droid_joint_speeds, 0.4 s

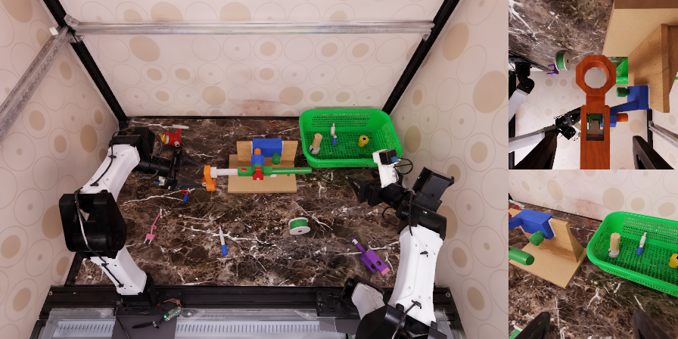R joints -22 59 53 -34 -48 -28, 304 -325 251, 79 42 -44, 43 -90 -8, 69. L joints 1 105 85 -71 61 -88, 342 167 190, 3 -87 -48, 100 2 2, 64. Camera -89 -15 912, 53 0 -85, 0 -100 0

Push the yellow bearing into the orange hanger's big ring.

[0.20, 0.34, 0.47, -0.03, 0.48, 0.51, 0.23, 0.00, 0.00, 0.00, 0.00, 0.00, 0.00, 0.29]
